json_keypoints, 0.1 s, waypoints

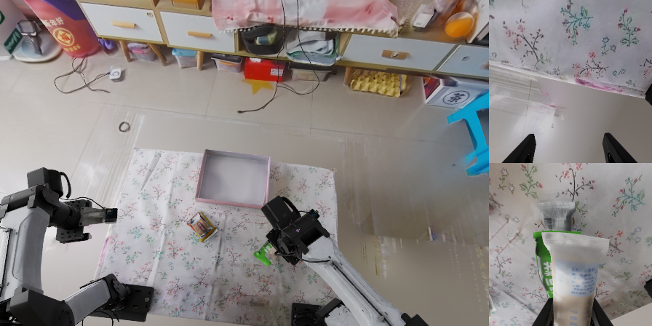R 184 -160 117, 3 3 -100, -66 -75 -4, 33. L 180 410 124, -1 0 -100, -97 -24 0, 62. Camera 70 -48 920, 41 3 -91, 10 -99 2
{"right": {"points": [180.5, -163.4, 237.2, 201.5, -140.3, 118.4, 166.7, -179.7, 116.2]}, "left": {"points": [180.4, 409.3, 243.7, 139.8, 400.0, 123.9, 219.7, 419.8, 123.6]}}

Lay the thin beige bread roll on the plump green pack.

{"right": {"points": [195.8, -157.1, 231.2, 216.8, -131.1, 113.2, 185.1, -170.9, 109.8]}, "left": {"points": [181.1, 408.8, 243.7, 139.8, 399.5, 124.1, 219.8, 419.0, 123.3]}}
